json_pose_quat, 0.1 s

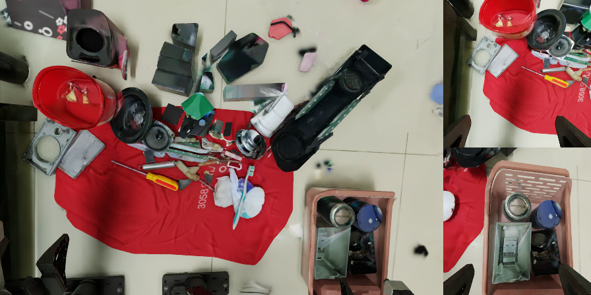R 136 -524 233, 52 -13 -85, 0 -99 15, 91. L 280 102 296, 46 0 -89, 0 -100 0, 92. Camera 464 -167 693, -7 -9 -99, 1 -100 9
{"right": {"position": [0.136, -0.524, 0.233], "rotation": [0.071, 0.961, 0.021, 0.267], "gripper": 0.091}, "left": {"position": [0.280, 0.102, 0.296], "rotation": [0.002, -0.971, -0.001, -0.238], "gripper": 0.092}}

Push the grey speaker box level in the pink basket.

{"right": {"position": [0.136, -0.525, 0.234], "rotation": [0.080, 0.959, 0.023, 0.272], "gripper": 0.092}}
